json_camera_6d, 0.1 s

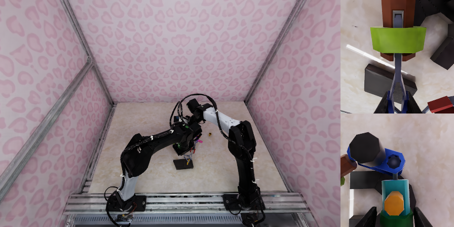R 86 108 932, -48 55 68, 4 -76 64, 47. L 72 228 843, 2 60 80, 86 -42 30, 22. Camera 872, -1 -66 -75
{"right": {"position": [0.086, 0.108, 0.932], "rotation": [-0.879, -0.333, -0.342, 0.038, -0.763, 0.645], "gripper": 0.047}, "left": {"position": [0.072, 0.228, 0.843], "rotation": [-0.518, -0.676, 0.523, 0.855, -0.425, 0.297], "gripper": 0.022}}

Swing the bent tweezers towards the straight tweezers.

{"right": {"position": [0.097, 0.102, 0.925], "rotation": [-0.877, -0.335, -0.346, 0.034, -0.760, 0.649], "gripper": 0.047}, "left": {"position": [0.072, 0.228, 0.843], "rotation": [-0.518, -0.677, 0.523, 0.855, -0.425, 0.297], "gripper": 0.017}}
